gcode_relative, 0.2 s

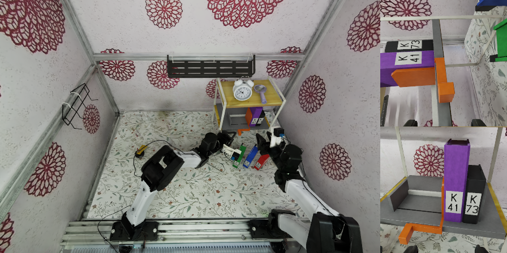R 359 -296 232, 98 18 -10, 18 -98 1, 52. L 402 -167 164, 55 -83 -11, -5 9 -99, 45. Camera -122 64 880, 64 -1 -77, -2 -100 0

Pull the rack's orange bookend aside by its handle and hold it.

T1 G91 G1 X25.7 Y12.7 Z8.8 A-0.2 B-0.5 C-0.1 S51.7
T2 G91 G1 X-0.3 Y0.5 Z-1.0 A0.0 B0.0 C0.0 S44.1
